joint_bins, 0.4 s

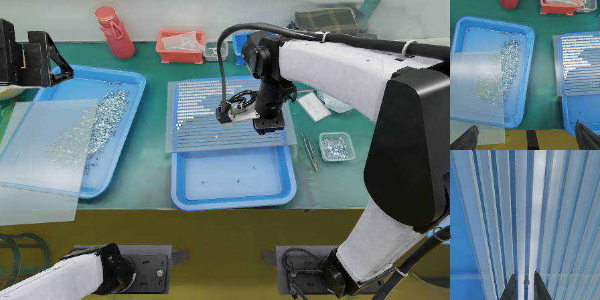R joints 22 112 82 -61 -1 -73, 332 -90 49, -1 2 -100, 100 9 -1, 15. L joints 14 77 100 -84 7 11, 276 275 311, 49 0 -87, 1 -100 1, 92. Camera 50 1 552, 40 0 -91, 0 -100 0

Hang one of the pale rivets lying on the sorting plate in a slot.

128 124 134 124 128 129 15 128 128 128 128 128 128 255
